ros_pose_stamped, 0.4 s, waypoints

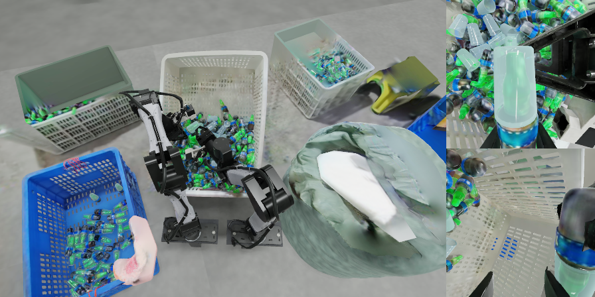R 373 115 505, 82 57 -9, -14 35 93, 44. L 338 177 521, 18 -50 -85, -88 -47 9, 30. Camera -173 14 1304, 50 0 -87, 4 -100 2
right_pose: {position: {x: 0.3729, y: 0.1153, z: 0.5047}, orientation: {x: 0.211, y: 0.707, z: 0.530, w: 0.419}}
right_gripper: {position: 0.0436}
left_pose: {position: {x: 0.3377, y: 0.1775, z: 0.5214}, orientation: {x: 0.831, y: -0.482, z: 0.212, w: 0.179}}
left_gripper: {position: 0.0303}

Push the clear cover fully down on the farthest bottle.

right_pose: {position: {x: 0.3719, y: 0.1286, z: 0.5311}, orientation: {x: 0.210, y: 0.675, z: 0.557, w: 0.436}}
right_gripper: {position: 0.0446}
left_pose: {position: {x: 0.3384, y: 0.1774, z: 0.5203}, orientation: {x: 0.827, y: -0.490, z: 0.209, w: 0.181}}
left_gripper: {position: 0.0285}
